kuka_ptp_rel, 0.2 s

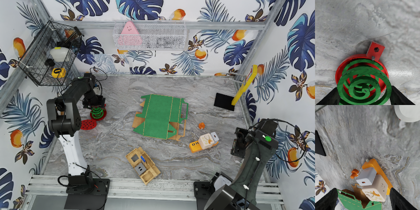R joints -38 55 49 -64 -16 71, 188 -390 157, 42 1 -91, -88 27 -40, 76. L joints 6 125 100 -62 -1 3, 429 351 53, 5 3 -100, 5 -100 -2, 72. Camera -116 -43 903, 56 3 -83, 3 -100 -1

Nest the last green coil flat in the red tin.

R: PTP_REL {A1 -2.49, A2 9.54, A3 5.03, A4 -3.33, A5 5.09, A6 9.39}
R: GRIP(73.7)
L: PTP_REL {A1 -0.12, A2 0.18, A3 0.36, A4 -1.03, A5 -0.11, A6 -0.06}
L: GRIP(70.9)
